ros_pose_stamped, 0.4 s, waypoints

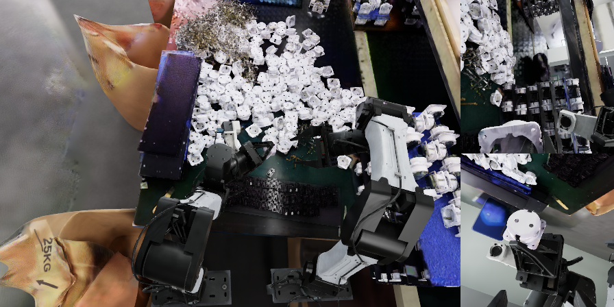R 308 -123 292, 14 80 -58, -93 -9 -35, 56. L 345 -60 248, 55 -82 -16, -12 -26 96, 10. Camera -19 59 982, 43 -2 -90, -4 -100 0
right_pose: {position: {x: 0.3077, y: -0.1232, z: 0.2916}, orientation: {x: -0.707, y: 0.538, z: 0.211, w: 0.408}}
right_gripper: {position: 0.0558}
left_pose: {position: {x: 0.3454, y: -0.0603, z: 0.2481}, orientation: {x: 0.749, y: 0.130, z: 0.262, w: 0.595}}
left_gripper: {position: 0.0099}

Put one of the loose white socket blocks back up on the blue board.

right_pose: {position: {x: 0.3056, y: -0.1187, z: 0.2885}, orientation: {x: -0.653, y: 0.574, z: 0.271, w: 0.414}}
right_gripper: {position: 0.0547}
left_pose: {position: {x: 0.3211, y: -0.0545, z: 0.2840}, orientation: {x: 0.706, y: 0.104, z: 0.251, w: 0.654}}
left_gripper: {position: 0.0044}
